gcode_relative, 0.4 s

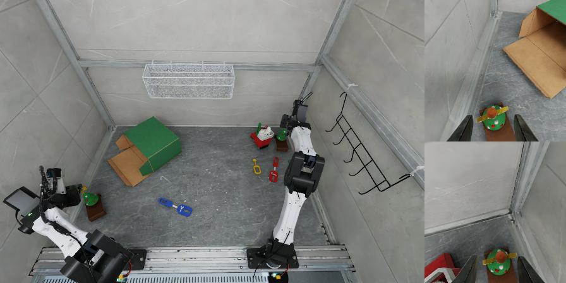R 615 -484 183, 79 -23 -57, -29 -96 -2, 42. L 217 485 190, 80 16 -58, 19 -98 -1, 46. Camera -124 -42 876, 65 -2 -76, -1 -100 2

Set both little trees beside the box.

T1 G91 G1 X7.3 Y-2.1 Z-5.2 A-0.1 B-0.1 C-0.6 S32.1
T2 G91 G1 X7.4 Y1.6 Z-5.7 A-0.1 B-0.5 C-0.4 S32.2
